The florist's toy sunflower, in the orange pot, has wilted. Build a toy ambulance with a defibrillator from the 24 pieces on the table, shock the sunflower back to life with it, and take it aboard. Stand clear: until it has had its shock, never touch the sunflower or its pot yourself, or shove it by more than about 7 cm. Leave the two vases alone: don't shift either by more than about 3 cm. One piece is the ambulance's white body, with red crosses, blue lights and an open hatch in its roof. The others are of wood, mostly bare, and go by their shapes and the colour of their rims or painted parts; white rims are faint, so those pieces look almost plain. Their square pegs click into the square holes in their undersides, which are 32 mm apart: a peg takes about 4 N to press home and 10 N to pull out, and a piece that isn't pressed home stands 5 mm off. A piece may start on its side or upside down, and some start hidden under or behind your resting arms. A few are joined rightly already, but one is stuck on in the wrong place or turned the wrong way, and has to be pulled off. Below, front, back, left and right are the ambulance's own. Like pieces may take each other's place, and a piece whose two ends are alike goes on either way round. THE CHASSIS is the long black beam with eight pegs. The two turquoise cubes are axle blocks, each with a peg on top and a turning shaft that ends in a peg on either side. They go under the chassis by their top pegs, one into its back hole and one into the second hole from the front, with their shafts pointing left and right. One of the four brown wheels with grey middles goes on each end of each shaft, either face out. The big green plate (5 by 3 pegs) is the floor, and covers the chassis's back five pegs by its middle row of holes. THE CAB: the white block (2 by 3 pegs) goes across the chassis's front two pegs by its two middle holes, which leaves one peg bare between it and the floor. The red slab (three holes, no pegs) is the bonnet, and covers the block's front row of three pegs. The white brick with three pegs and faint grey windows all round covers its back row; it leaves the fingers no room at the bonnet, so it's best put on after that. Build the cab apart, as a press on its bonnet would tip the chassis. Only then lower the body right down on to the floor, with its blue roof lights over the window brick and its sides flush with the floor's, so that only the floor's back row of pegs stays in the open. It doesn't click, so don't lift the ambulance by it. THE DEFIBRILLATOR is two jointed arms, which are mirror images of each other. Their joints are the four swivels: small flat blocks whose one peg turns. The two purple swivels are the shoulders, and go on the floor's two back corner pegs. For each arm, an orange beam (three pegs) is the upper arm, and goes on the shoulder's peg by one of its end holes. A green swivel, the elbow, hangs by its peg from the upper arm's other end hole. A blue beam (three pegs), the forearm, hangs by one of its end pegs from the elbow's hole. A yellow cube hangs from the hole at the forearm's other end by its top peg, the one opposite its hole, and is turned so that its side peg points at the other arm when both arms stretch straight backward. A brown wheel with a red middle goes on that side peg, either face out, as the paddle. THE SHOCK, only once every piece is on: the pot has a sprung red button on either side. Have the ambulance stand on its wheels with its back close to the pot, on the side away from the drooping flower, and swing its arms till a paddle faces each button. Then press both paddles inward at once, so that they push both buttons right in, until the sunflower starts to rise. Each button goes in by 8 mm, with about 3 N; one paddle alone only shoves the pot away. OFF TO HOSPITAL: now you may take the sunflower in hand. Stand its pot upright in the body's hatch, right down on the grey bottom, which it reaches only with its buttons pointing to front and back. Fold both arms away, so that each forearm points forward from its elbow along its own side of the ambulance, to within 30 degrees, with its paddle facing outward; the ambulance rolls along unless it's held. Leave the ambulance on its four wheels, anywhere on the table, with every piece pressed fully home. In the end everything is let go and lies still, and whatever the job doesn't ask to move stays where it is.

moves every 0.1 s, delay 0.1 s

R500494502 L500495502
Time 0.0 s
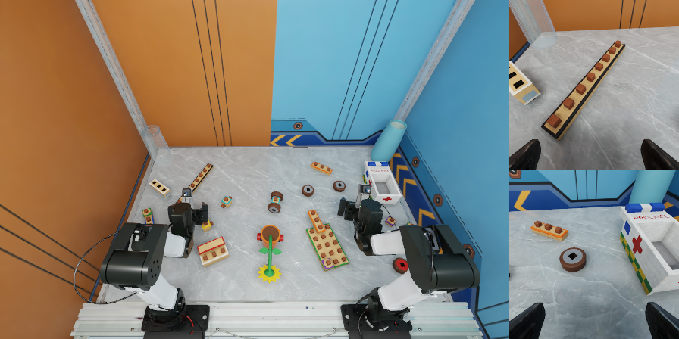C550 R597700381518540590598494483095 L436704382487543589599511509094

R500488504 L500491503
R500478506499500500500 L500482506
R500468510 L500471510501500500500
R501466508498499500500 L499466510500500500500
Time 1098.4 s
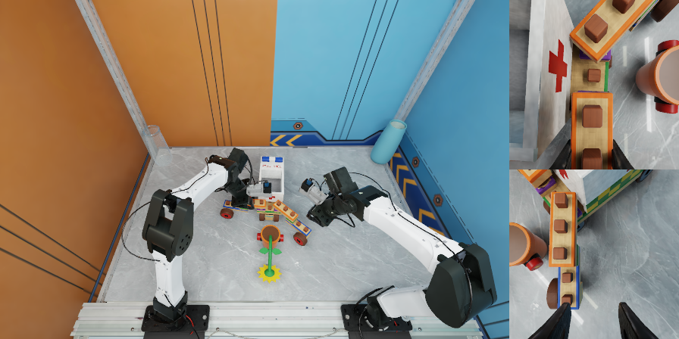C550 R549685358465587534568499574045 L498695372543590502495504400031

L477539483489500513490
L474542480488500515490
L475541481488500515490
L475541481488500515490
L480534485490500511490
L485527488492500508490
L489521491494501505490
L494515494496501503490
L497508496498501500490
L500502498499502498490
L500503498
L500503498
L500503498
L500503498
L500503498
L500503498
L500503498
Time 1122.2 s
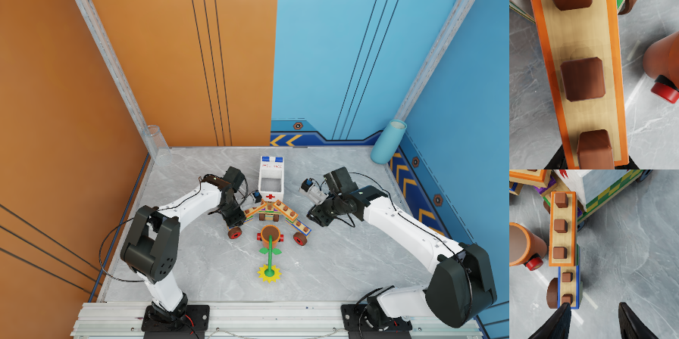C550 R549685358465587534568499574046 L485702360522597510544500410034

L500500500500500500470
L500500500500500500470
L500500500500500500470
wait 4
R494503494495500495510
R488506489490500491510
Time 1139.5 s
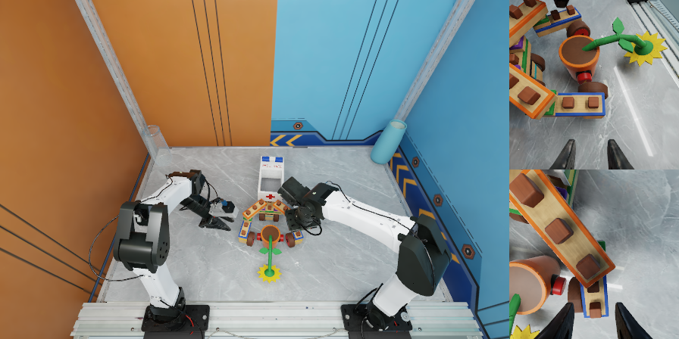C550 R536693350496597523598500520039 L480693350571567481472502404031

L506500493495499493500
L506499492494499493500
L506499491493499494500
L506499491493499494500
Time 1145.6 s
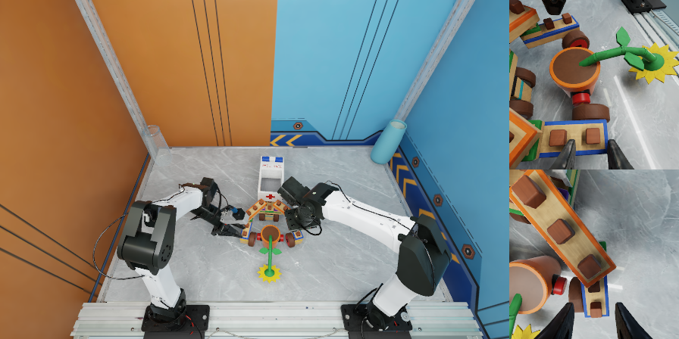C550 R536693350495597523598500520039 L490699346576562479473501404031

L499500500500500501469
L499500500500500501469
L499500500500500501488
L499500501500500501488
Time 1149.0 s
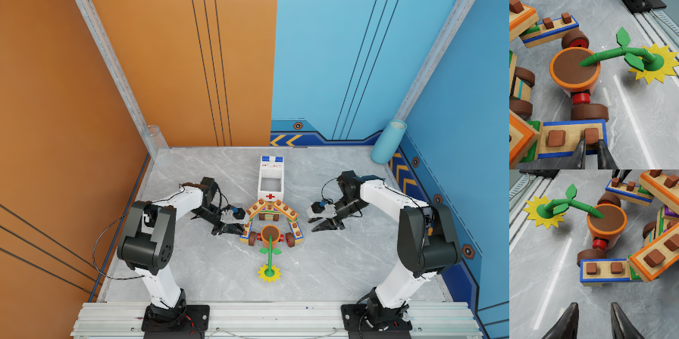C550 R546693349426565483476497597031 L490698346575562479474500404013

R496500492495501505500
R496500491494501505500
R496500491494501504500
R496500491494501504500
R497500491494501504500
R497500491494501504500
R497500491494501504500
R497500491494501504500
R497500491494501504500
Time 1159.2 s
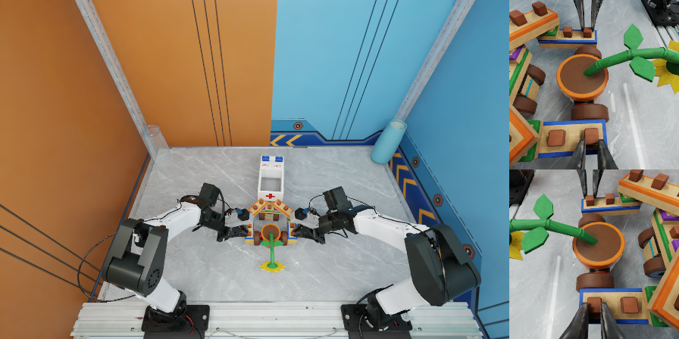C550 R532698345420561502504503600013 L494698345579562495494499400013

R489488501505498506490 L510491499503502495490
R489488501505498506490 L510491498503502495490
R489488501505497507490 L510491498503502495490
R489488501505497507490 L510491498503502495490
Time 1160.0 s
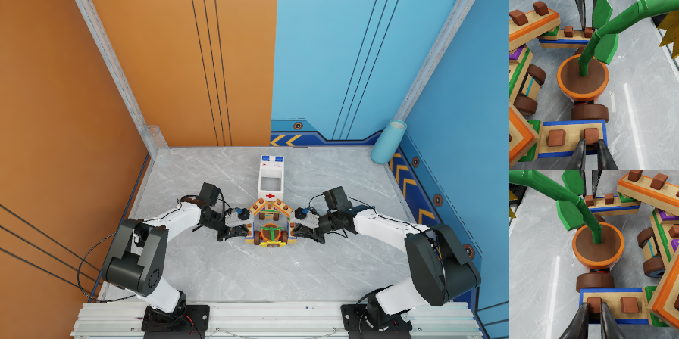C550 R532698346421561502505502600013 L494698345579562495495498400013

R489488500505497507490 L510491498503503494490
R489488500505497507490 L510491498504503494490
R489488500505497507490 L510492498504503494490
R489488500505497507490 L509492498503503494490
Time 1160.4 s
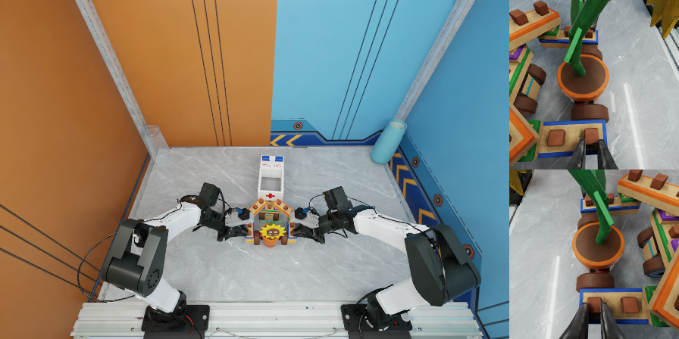C550 R532698346421561502505502600013 L494698345579562495495498400013

R489488500505497507490 L510491498503503494490
R489488500505497507490 L510491498503503494490
R489488500505497507490 L510491498503503494490
R489488500505497507490 L509492498503503494490
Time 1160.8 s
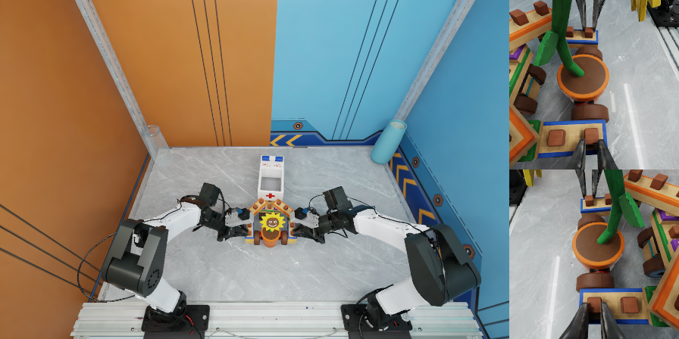C550 R532698346421561502505502600013 L494698345579562495495498400013

R491490500505498506490 L508493498503502495490
R492491500504498505490 L507494499503502496490
R494493500504499504490 L505496499503501497490
R495495500503499503490 L504497499503501498490
R499496500503496502490 L500498500503504499490
R502498500502492502490 L497499501503506500490
R506499499501488501490 L494500502502509501490
R508501498500486501490 L491502502501510501490
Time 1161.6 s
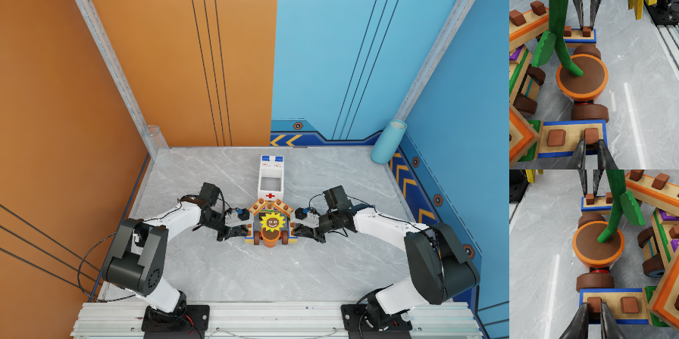C550 R533698346421561500502502600013 L493698345578562494493499400013

R507500496500484501490 L491502501501511500490
R506500493500483502490 L492501499501512500490
R509500500500479502490 L491500508500516499490
R512499507499476502490 L488499516500519500490
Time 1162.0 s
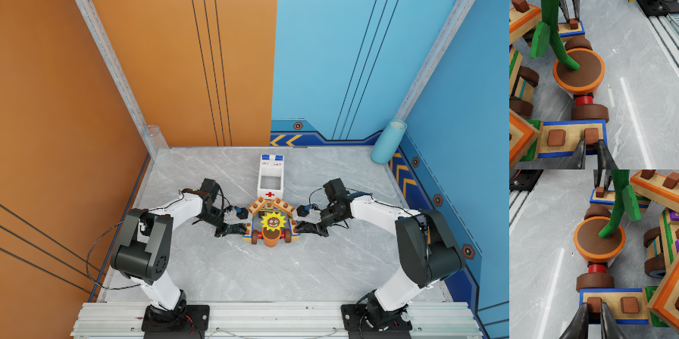C550 R535699349422562490488500599013 L492699347576563486482500402013

R513499513499479502490 L487499523500518499490
R512499508498483502490 L487499517500515500490
R511499499496487502490 L487499508499513500490
R509498495495491501490 L489498503498510501490
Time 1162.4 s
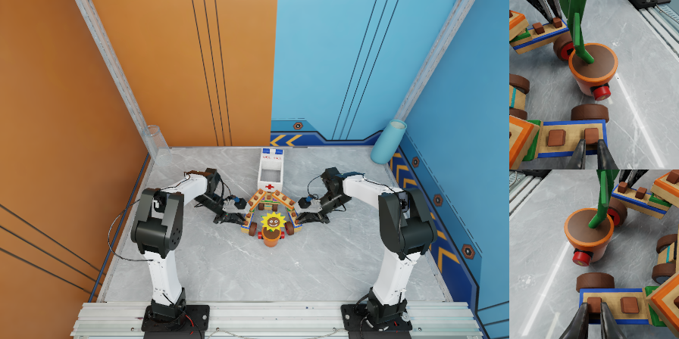C550 R538699358425562477468497595013 L490699356574562474466501406013

R508498496495493501490 L489499505499508501490
R507499497496495501490 L490500507500506502490
R507499498496496500490 L490500508501506502490
R507499499496496500490 L491500509502505502490
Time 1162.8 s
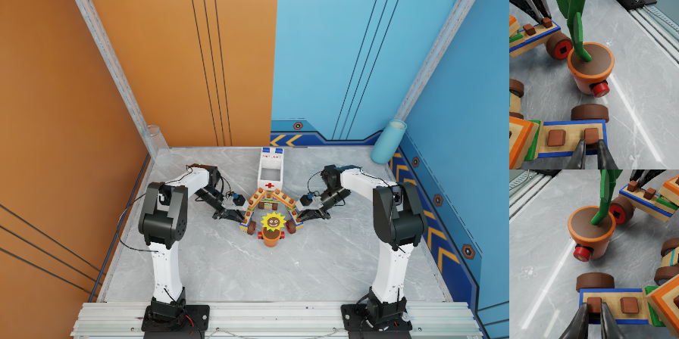C550 R539699360426562472462497593013 L489698358572561468460499408013

R507499499496497500490 L491500509502505501490
R507499500496497500490 L491501510501504501490
R506499498496498500490 L491500508501504501490
R506499496496498499490 L491500505501503501490
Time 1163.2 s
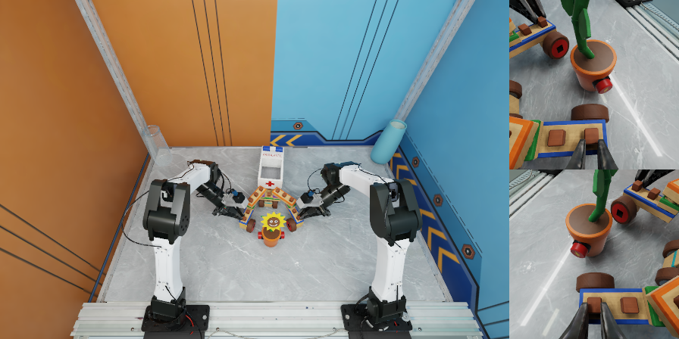C550 R539699362427561470460497591013 L489698361571562465457499410013

R505499493496499499490 L492500502
R505499492496499499490 L492500501
R505499492496500499490 L492500502
R505499493496500499490 L493500502
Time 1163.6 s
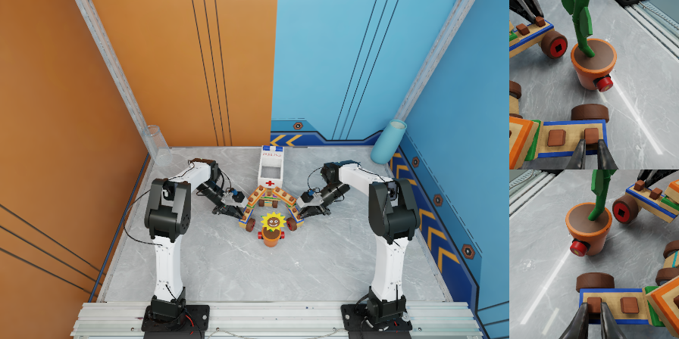C550 R540699362427561469458497591013 L489698361570562464455500411013

R505499493496500499490 L493500502
R504499493496500499490 L493501502
R504499493496500499490 L493501502
R504499493496500499490 L493501502
R505499493496500499490 L493501502
R505499493496500499490 L493501502
R504499494496500499490 L493501502
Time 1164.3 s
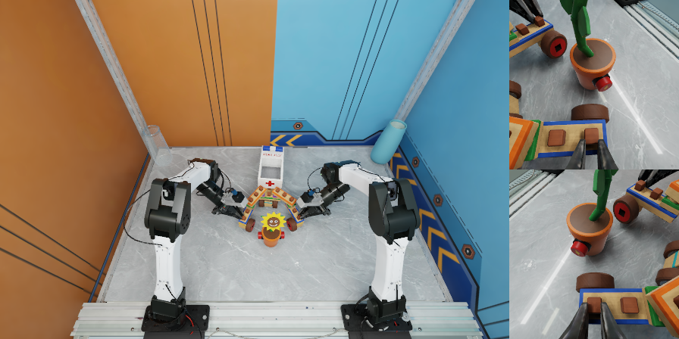C550 R540699362427561468458497591013 L488698361570562464455500411013

R504499494496501499490 L495500502
R504499495496501499490 L497500501
R504499495497501499490
R504499495497501499490
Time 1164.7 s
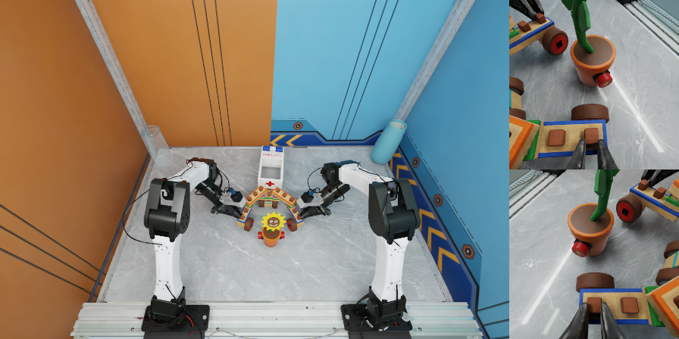C550 R540699362428561468458498591013 L487698362570562465455501411013

R504499495497501499490
R504499495497501499490
R504500495497501499490
R504500495497501499490
R503500495497500499490
R503500495497500499490
R503500495497500499490
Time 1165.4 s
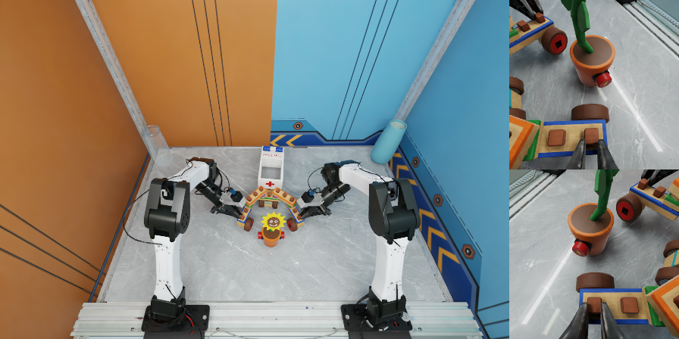C550 R540699361428561468458498591013 L487698362570562464454500411013

R503500495
R503500496
R503500496
R503500496
R503500496497501499515 L500501500500500500514
R503500496497501499515 L500501500500500500509
R503500496497501499513 L500501500500500500507
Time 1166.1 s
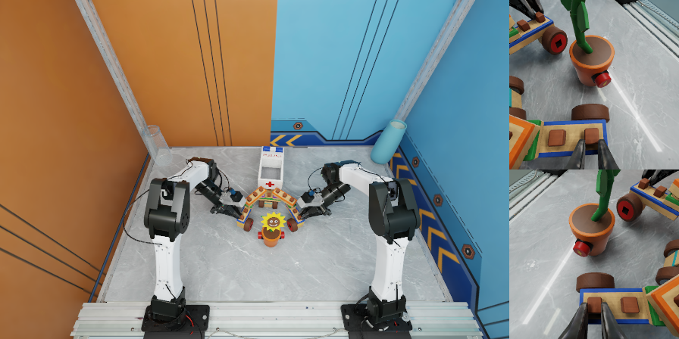C550 R541699361428561467458500591026 L487698362570562464454500411023

R500499498
R498499499
R498499499
R498499499
R502495501 L498499501
R506492503 L495496502
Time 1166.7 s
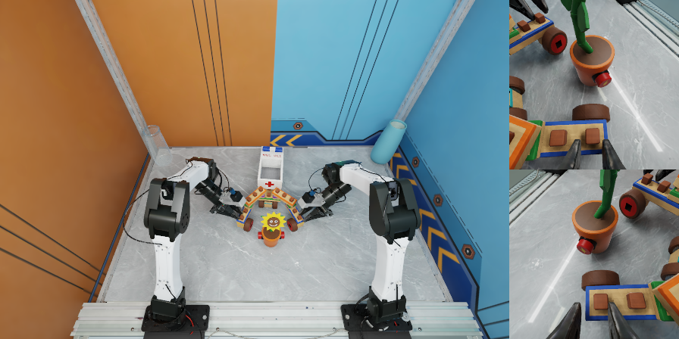C550 R541699360429562467459501591026 L487698362570562464454500411021

R506492503 L495496502
R507490504 L496498500
R506490505502499502500 L498500497
R505490505502498502500 L499500496
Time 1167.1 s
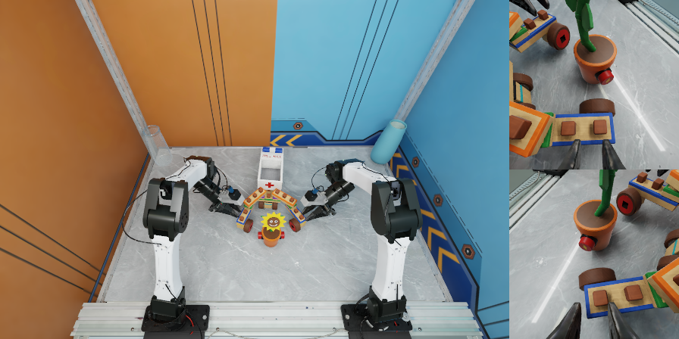C550 R544698361429562466460504592026 L486697363570562466455502411021

R505490506503498503500 L499500496
R503492505502498503500 L499500497
R502492505502499503500 L499500497
R503491505502499502500 L499501497
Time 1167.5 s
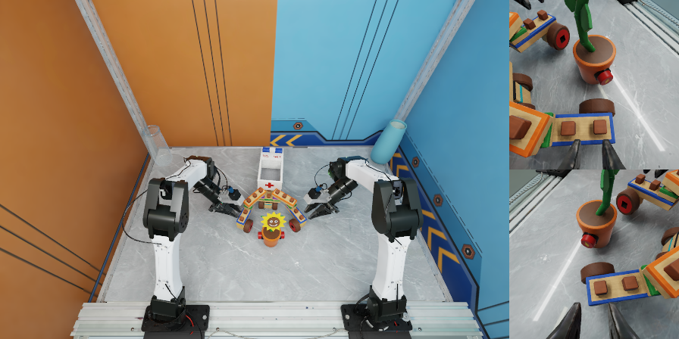C550 R547696362429561466460504591026 L486697363570562466455502411021

R502491506503499502500 L499501497
R501493505503499502500 L499501497
R499495504503499503500 L499501497
R498497503502499503500 L499501497
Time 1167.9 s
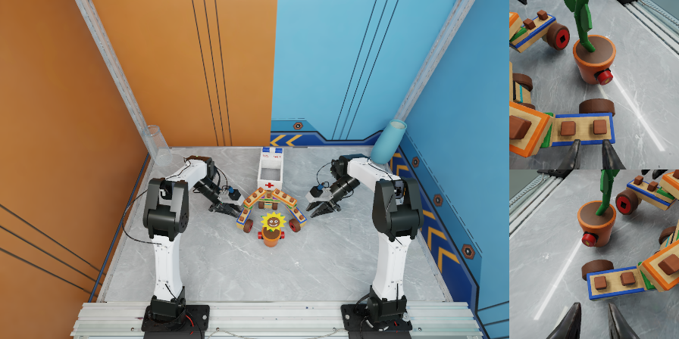C550 R548694362429561466459504591026 L486697363570562465455502411021

R498497504503499503500 L499500497
R497497504503499503500 L499500498
R497496505503499503500
R497496505503500502500
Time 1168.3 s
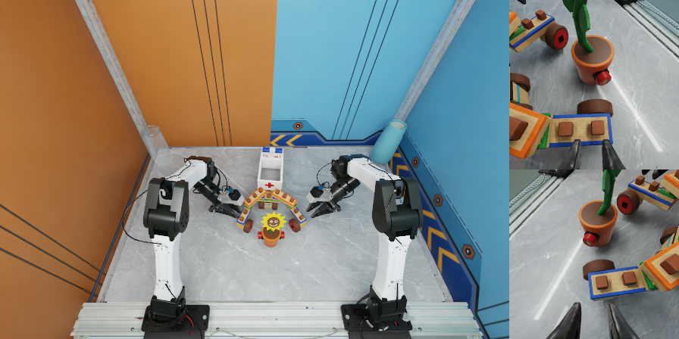C550 R548694362429561465459504591026 L485697362570562464455500411021

R497496505503500502500
R497496504503500502500
R497496504503500503500
R497496505503500503500
R497496504503500503500
R497496505503500503500
R497496504503500503500
R497496504503500503500
R497496504503500502500
R497496505503500503500
R497496504503500503500
R497496504503500503500
R497496504503500503500
R497496504503500503500
R497496505503500503500
R497496504503500502500
R497496504503500502500
R497496504503500503500
R502491504501503498500
R507485504499507493500
R516482503495515485500
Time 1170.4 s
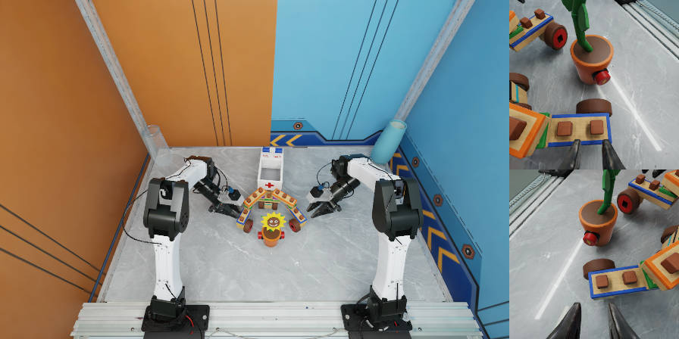C550 R548695362430562465460506591026 L485697362570562464454500411021

R524478503494522478500
R528475502495528475500
R530477501494532473500
R530483502495536474500
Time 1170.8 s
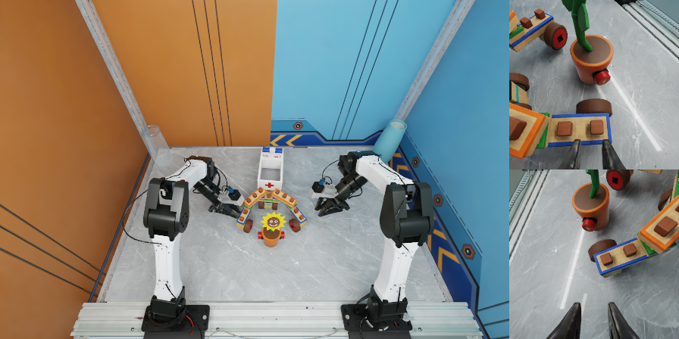C550 R557689361440575473486523596026 L485697362570562464454500411021

R531487505496538474500
R531488507498540476500
R531486510501541477500
R530486510504543480500
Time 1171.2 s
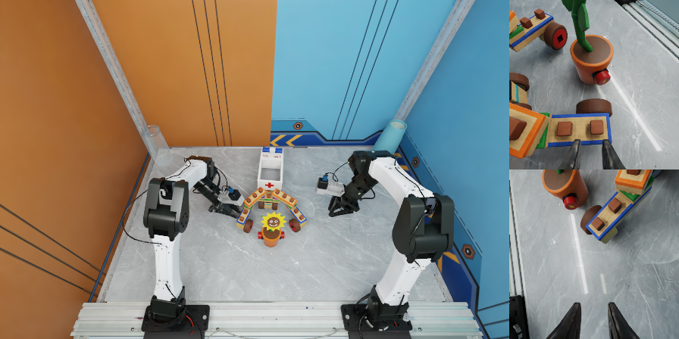C550 R567687359454588485528530591026 L485697362570562464454500411021

R529485511506544481500
R529485512508545484500
R529484515510545485500
R528485515512546488500
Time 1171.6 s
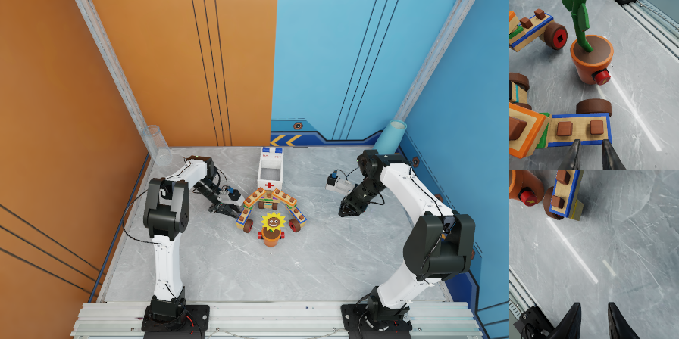C550 R576684357470595500568521570026 L485697362570562464454500411021

R527484516514546489500
R521484516515547491500
R517483518516547493500
R506484519514548494500
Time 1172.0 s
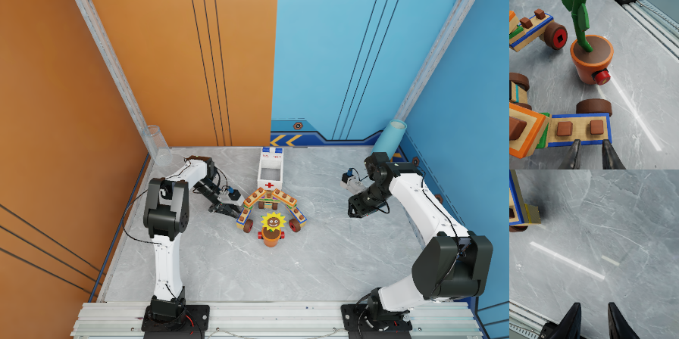C550 R583682355484598511592510538026 L485697362570562464454500411021

R496485519513548496500
R478488519510547498500
R467490517508549499500
R451492517507550499500
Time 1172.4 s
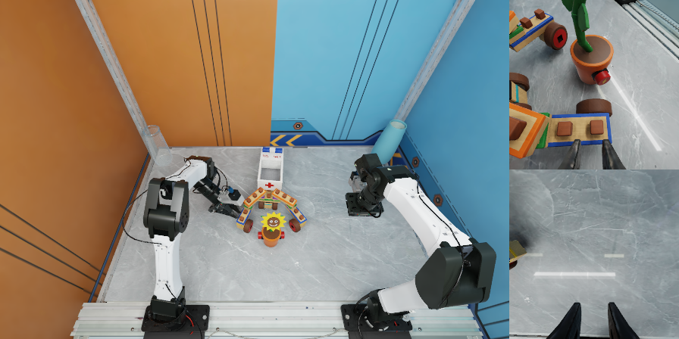C550 R579682354500599515600501491026 L485697362570562464454500411021

R440495518505551499500
R433497516507552498500
R432498513509553496500
R433498510513552495500
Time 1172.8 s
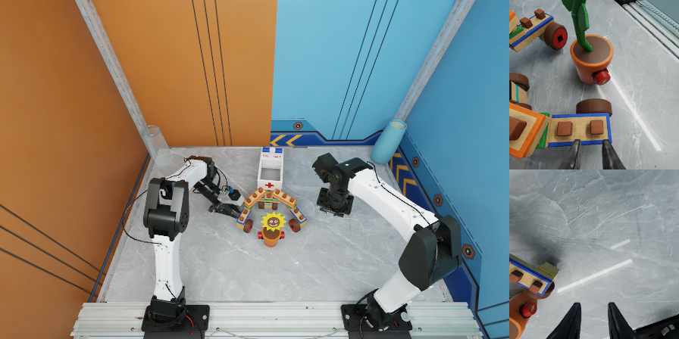C550 R561683356511599511590495456026 L485697362570562464454500411021

R435497509516551494500
R453503508516542495500
R470507509515533496500
R491511509512522498500
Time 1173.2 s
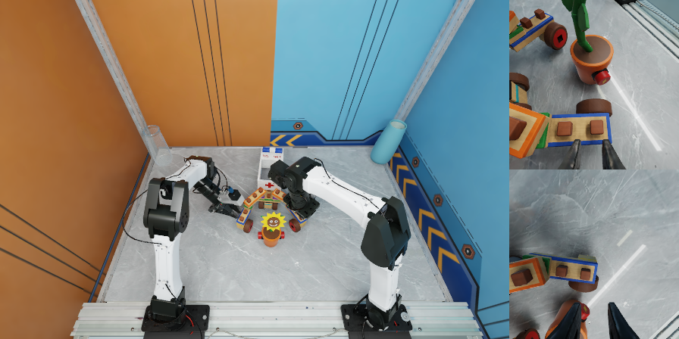C550 R540686356524596511564492424026 L485697362570562464454500411021

R500512513511513500500
R499506513509506502500
R496503513508503503500
R493496514509501504500
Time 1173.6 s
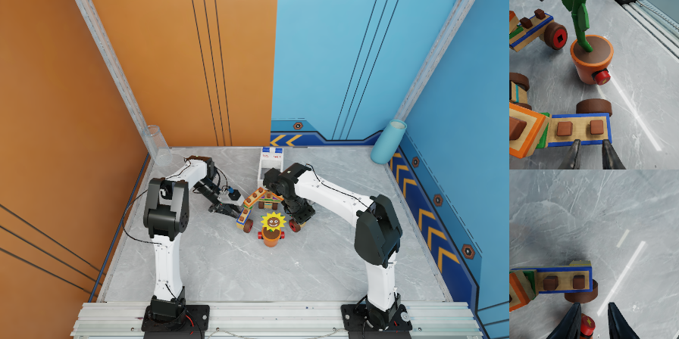C550 R541691356531595509552491415026 L485697362570562464454500411021

R492496513508500504500
R493496512508500504500
R493496512507499504500
R493495511507499504500
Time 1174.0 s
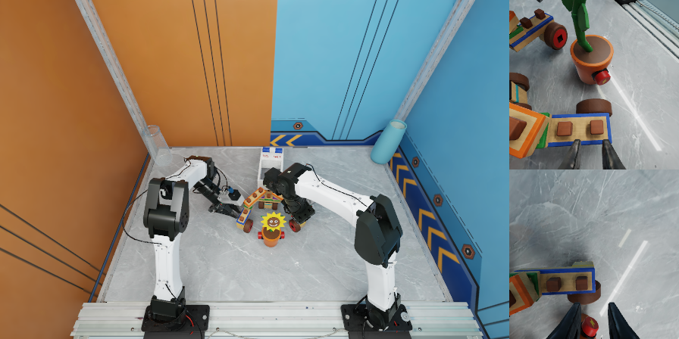C550 R541692356530595510552493415026 L485697362570562464454500411021

R493495511507499504500
R494495511507499504500
R494495511507499503500
R494494511507499503500
R493494511507499504500
R493494511507499504500
R493494511507499504500
R493494511507499504500
R493494511507499504500
R495494509506499503500
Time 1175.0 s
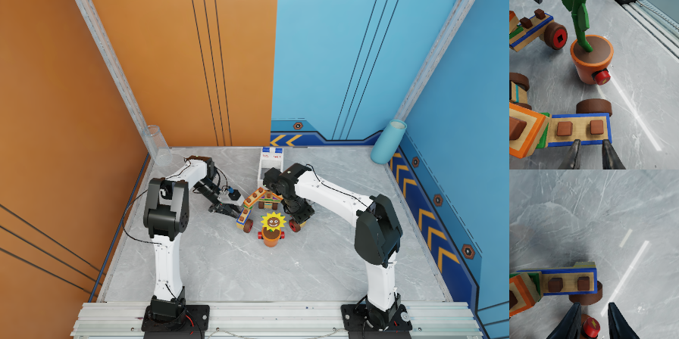C550 R540692357530595511552494415026 L485697362570562464454500411021

R496494507505499502500
R498494504503500502500
R498494502503500502500
R498494502
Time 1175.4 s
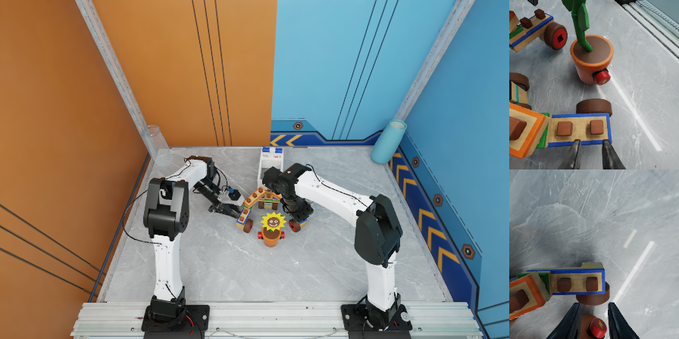C550 R539692359529595514552497415026 L485697362570562464454500411021

R499494502
R499494501
R499494501
R500494501
R501501502
R502506503
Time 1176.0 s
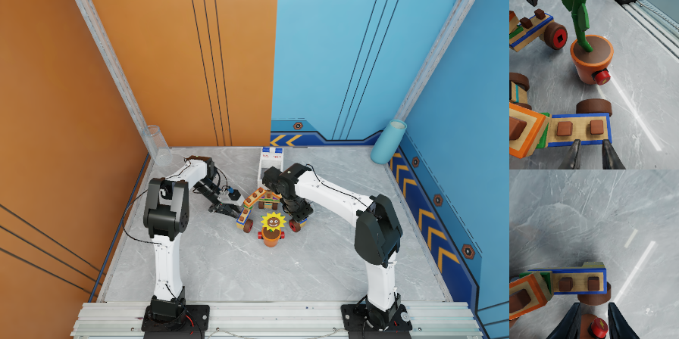C550 R539692359528595515552498415026 L485697362570562464454500411021

R502506503
R501506505503500502500
R500504505504499502500
R501505505503499502500
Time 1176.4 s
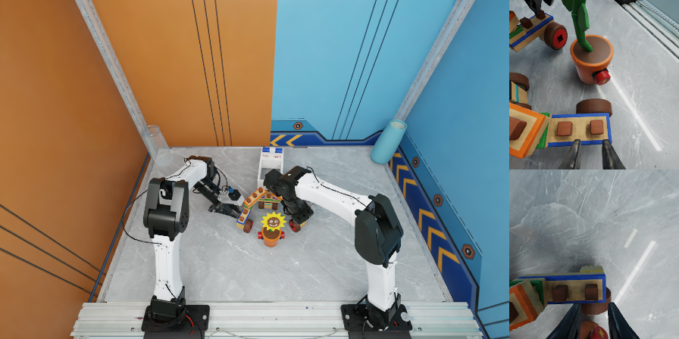C550 R540696359529595514551497414026 L485697362570562464454500411021

R500503505503499502500
R500502506503499502500
R500502505503499502500
R501502504503499502500
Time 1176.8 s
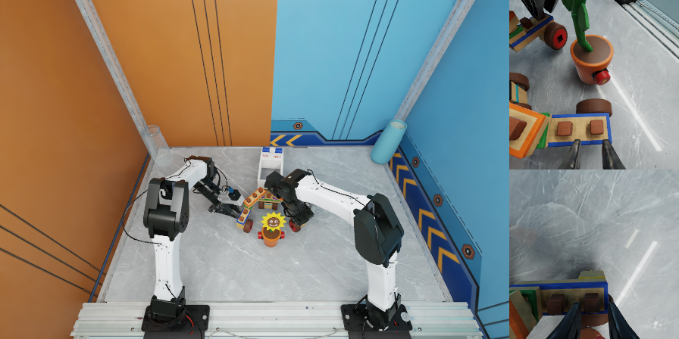C550 R541699360528595515551498414026 L485697362570562464454500411021

R500500504503499502500
R500497504
R499496503
R499496503
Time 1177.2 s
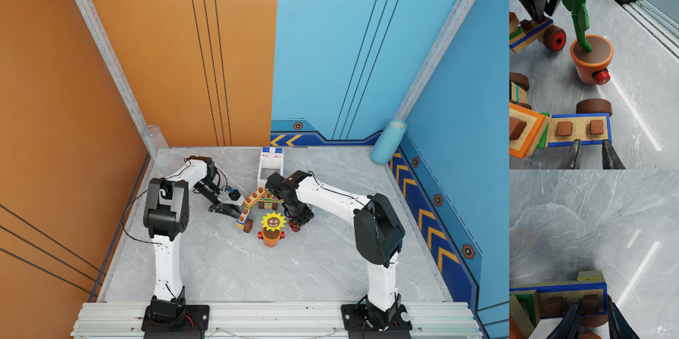C550 R541700360528595516551500414026 L485697362570562464454500411021

R499496502
R499496502
R499495502
R499496502
R499495502
R499495502
R499496502
R499495502
R499495502
R499495502
R499496502
R499495502
R499496502
R499497502
R499497502
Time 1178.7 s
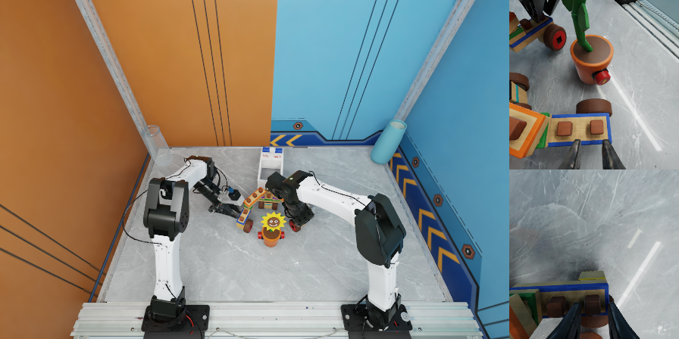C550 R541700360527595517551500414026 L485697362570562464454500411021

R500497501
R500497501
R500497501
R500497501
R500497501
R500497501
R500498501
hold
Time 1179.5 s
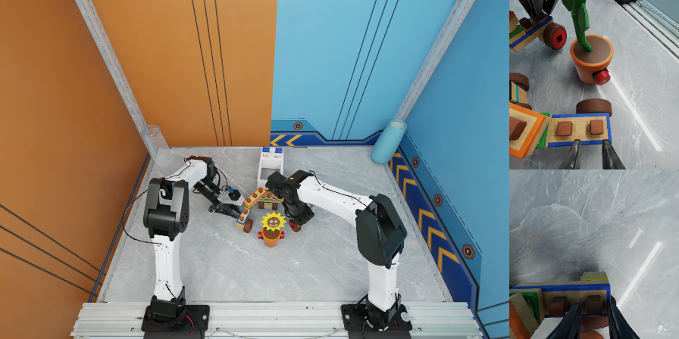C550 R541699360527595517551501414026 L485697362570562464454500411021

hold
hold
R500500500500500499473
R500500500500500499473
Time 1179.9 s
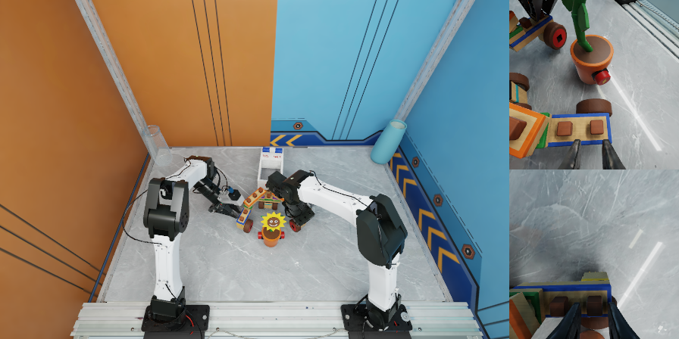C550 R541699361527595518552501414013 L485697362570562464454500411021

R499500500499500500488
R499500500499500500488
R499500500499500500488
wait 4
R502500502500495500490
R504500503500490500490
R505500504500486500490
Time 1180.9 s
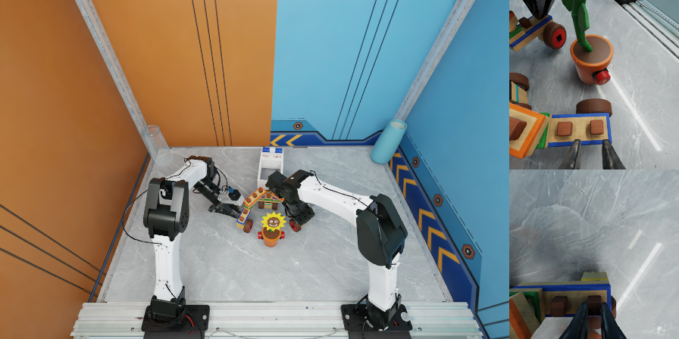C550 R542699361527595518554501416013 L485697362570562464454500411021

R506501504501482500490
R506501505501480500490
R505500505501479500490
R505500506501478500490
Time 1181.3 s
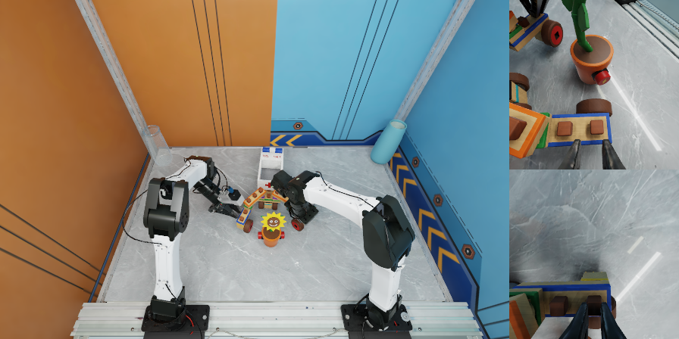C550 R544699363523595522567501426013 L485697362570562464454500411021

R505500507501477500490
R504500508501475500490
R504500508501475500490
R503500509501474500490
